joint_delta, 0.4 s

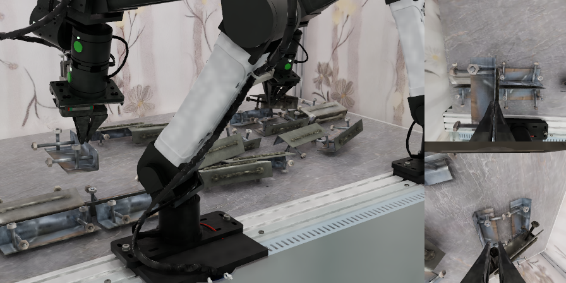R joints 19 109 81 -43 4 -67, 411 -195 91, 32 1 -95, 94 -11 32, 13. L joints 27 58 48 -64 7 30, 184 384 147, 33 4 -94, -4 -100 -5, 3. Camera -628 649 401, 80 -51 -30, -54 -84 0

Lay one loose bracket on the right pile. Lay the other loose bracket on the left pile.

R490478461523474481487 L519437394519541524497
